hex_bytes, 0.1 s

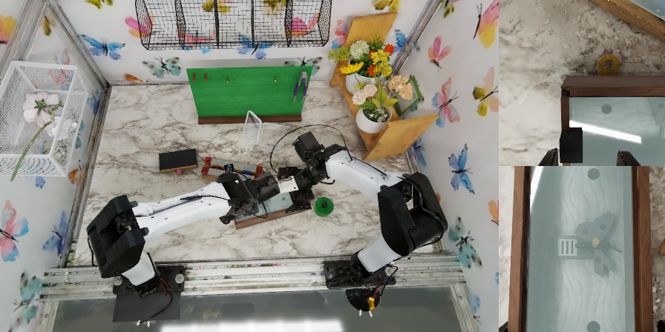R 105 846 323, -48 87 -14, -27 1 96, 94. L -37 811 277, -5 97 26, 97 -2 26, 40. Camera 901, 0 89 45, 100 0 0

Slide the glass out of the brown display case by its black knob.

7EF80281F8008008000007FB7FC813800800800946
